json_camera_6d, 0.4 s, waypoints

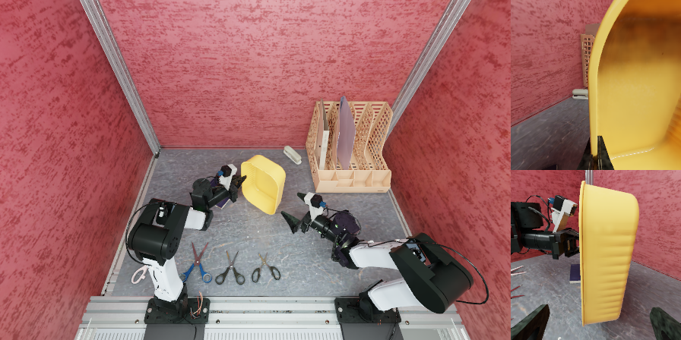R 128 121 813, -77 -50 41, 64 -59 49, 92. L -45 29 891, 76 -49 42, 65 59 -48, 4. Camera 892, 1 -63 -78
{"right": {"position": [0.128, 0.121, 0.813], "rotation": [0.003, -0.639, -0.769, 0.644, -0.587, 0.490], "gripper": 0.092}, "left": {"position": [-0.045, 0.029, 0.891], "rotation": [0.014, -0.642, -0.767, 0.648, 0.590, -0.482], "gripper": 0.004}}

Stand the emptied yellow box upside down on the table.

{"right": {"position": [0.080, 0.085, 0.853], "rotation": [0.031, -0.660, -0.750, 0.621, -0.575, 0.532], "gripper": 0.092}, "left": {"position": [-0.046, 0.030, 0.893], "rotation": [0.016, -0.649, -0.761, 0.651, 0.584, -0.484], "gripper": 0.000}}
